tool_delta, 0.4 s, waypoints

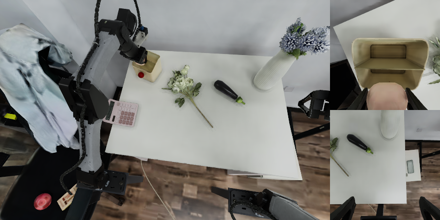R 382 403 171, 6 88 47, 99 1 -15, 93. L -159 580 512, 16 94 31, 87 1 -49, 54. Camera 716, -7 92 39, 100 7 0

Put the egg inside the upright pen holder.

R500500500 L502511527500502500497
